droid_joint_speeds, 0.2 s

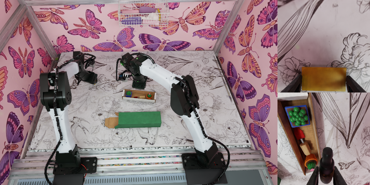R joints 41 133 123 -72 16 -36, 399 -26 101, 26 -12 -96, 93 -23 28, 21. L joints 1 130 97 -36 7 20, 511 293 14, 35 -12 -93, -34 -94 -1, 71. Camera -156 9 877, 54 -2 -84, -4 -100 0

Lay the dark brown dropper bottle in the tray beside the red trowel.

[0.02, 0.17, 0.19, -0.15, 0.01, -0.07, 0.83, 0.00, 0.00, 0.00, 0.00, 0.00, 0.00, 0.30]
